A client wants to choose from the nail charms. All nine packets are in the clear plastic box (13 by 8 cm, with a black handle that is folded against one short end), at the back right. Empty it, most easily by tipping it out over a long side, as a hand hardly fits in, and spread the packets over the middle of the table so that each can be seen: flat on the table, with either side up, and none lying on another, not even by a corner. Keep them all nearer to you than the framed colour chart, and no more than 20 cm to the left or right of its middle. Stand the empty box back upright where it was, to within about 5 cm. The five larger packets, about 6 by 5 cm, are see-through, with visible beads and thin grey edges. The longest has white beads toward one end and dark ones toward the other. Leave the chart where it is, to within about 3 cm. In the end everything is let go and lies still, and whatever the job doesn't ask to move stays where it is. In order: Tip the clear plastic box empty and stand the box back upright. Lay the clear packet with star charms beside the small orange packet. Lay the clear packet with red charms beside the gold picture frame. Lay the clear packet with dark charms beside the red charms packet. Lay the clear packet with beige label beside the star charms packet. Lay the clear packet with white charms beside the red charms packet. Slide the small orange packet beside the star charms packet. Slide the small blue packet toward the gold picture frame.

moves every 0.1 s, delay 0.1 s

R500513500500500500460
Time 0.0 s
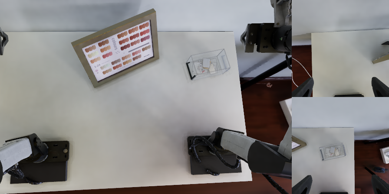C577 R588634323499589546600500503094 L412632319502587549600499497094

R501527499500500500460
R501535499499502501461
R501528500502503501481
R502517503501508504490
R502513503497513508500
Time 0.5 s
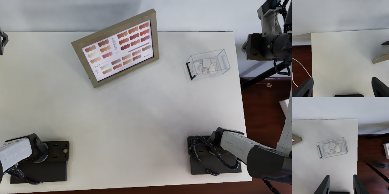C577 R588648322497592538600502502036 L412632319502587549600499497094

R502512503493517511500
R501518502489519513500
R499520500486519515500
R497518496485519516500
R496517493484519516500
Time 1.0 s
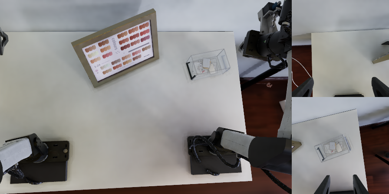C577 R589656324494596529598511483036 L412632319502587549600499497094

R495515492484520517500
R494515492484520517500
R494514491484520517500
R493515491483519517500
R493514491482519518500
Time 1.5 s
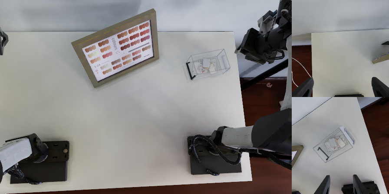C577 R590665324484598513589520459036 L412632319502587549600499497094

R492514491482520518500
R492514491482520518500
R490513490482520518500
R489513490481520518500
R488513489480520519500
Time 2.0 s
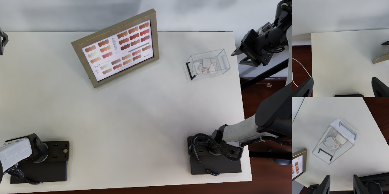C577 R590674324470595500574524437036 L412632319502587549600499497094

R487513488480520519500
R486513488479520519500
R484512487479520519500
R482513485478520520500
R481513484477520521500
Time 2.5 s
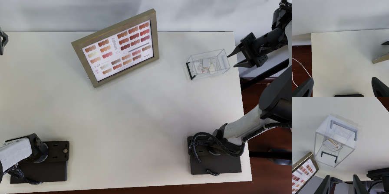C577 R589681324455589493555521419036 L412632319502587549600499497094

R482507484480516517500
R482505484481515517500
R481503485482514516500
R482504484482514516500
R484502485483511514500
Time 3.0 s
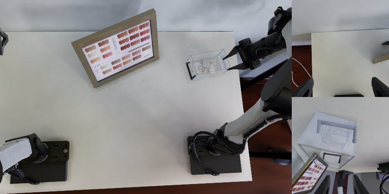C577 R587687323442581489538515409036 L412632319502587549600499497094

R485500486485510513500
R485499488485510513500
R484500487484511514500
R484502487484512514500
R485500487485511513500
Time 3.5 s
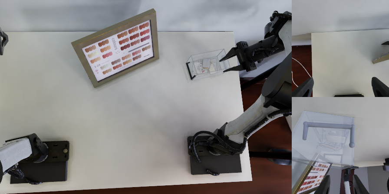C577 R584690322435575488529510405036 L412632319502587549600499497094

R488498489487509511500
R490496491490506509500
R491495491490505508500
R491495490491504508500
R491495490491504508500
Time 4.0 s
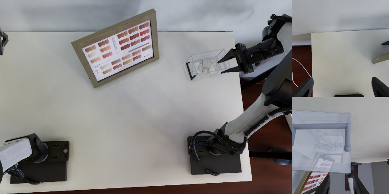C577 R583691322432572487525506403036 L412632319502587549600499497094

R492495490491504508500
R492494490491504507500
R493493489492503506500
R494493491494501504500
R496495493496500502500
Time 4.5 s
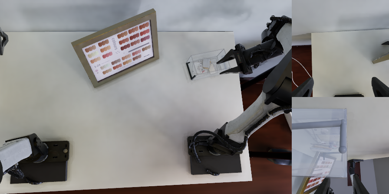C577 R582691321429569487521503402036 L412632319502587549600499497094

R498497496
R499498498
hold
hold
hold
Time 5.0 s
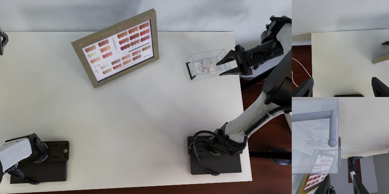C577 R581690319427566484520500402036 L412632319502587549600499497094

hold
R493507500
R488512499
R486515500501501499500
R491511507505501498500
R493510511507501497500
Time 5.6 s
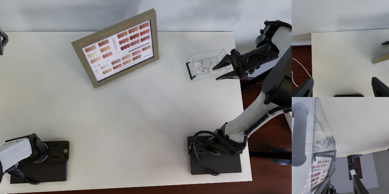C577 R578692316425564481520493402036 L412632319502587549600499497094

R495509512508500497500
R494509511508500497500
R494508511508500497500
R494508511508500497500
R495507512508500497500
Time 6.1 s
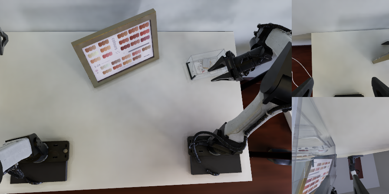C577 R575695315425563481519493402036 L412632319502587549600499497094

R495507512509500497500
R497505512509500497500
R499503511508500497500
R500501512509500497500
R501500511508499497500
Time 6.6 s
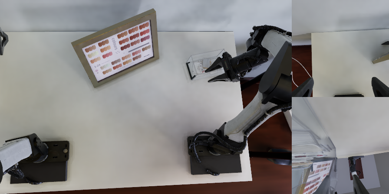C577 R573697315425564481519493402036 L412632319502587549600499497094

R500500511508499497500
R501499511508499497500
R501499510508499497500
R502498508506500498500
R501498505504500499500
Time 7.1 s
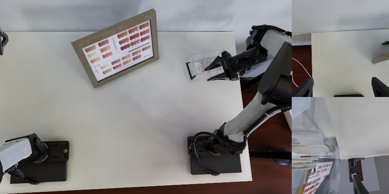C577 R573698317426566484519497402036 L412632319502587549600499497094

R500499502
hold
hold
hold
R500499500500500500464
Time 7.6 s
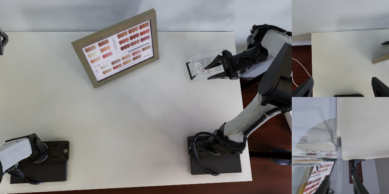C577 R573698318427566485519500402036 L412632319502587549600499497094

R500499500500500500464
R500499500500500500486
hold
hold
hold
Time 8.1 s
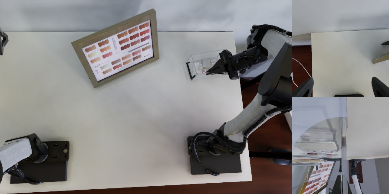C577 R573698318427566486519500402003 L412632319502587549600499497094

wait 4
R500487498501500495498
R499474497501499490498
R496469496503494485498
R493471494502489482498
R491480492500486481498
R492487491500485480498
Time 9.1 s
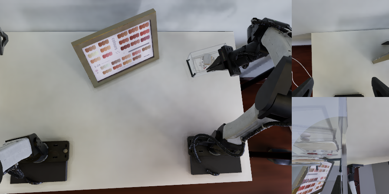C577 R570689318438577486527505404003 L412632319502587549600499497094

R491492489502485479498
R491493490504485479498
R490494491506485479498
R490497492507486479498
R490500493508486479498
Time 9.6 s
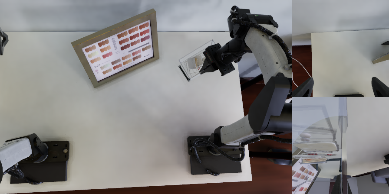C577 R562684314460590481549503413003 L412632319502587549600499497094

R489501495510486479498
R488502500513486479498
R488502503515486480498
R487502505517487480498
R487502507518487481498
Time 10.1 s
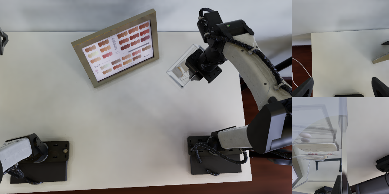C577 R553682308484597484568500427003 L412632319502587549600499497094

R485502508520487482498
R484501510522487483498
R482500511523488484498
R481498513525488485498
R480498514526488486498
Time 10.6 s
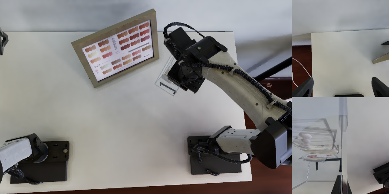C577 R543682303503600500584498445003 L412632319502587549600499497094

R479498514527488487498
R477498515528488489498
R476498516529488491498
R474498516530488493498
R472498517531488494498
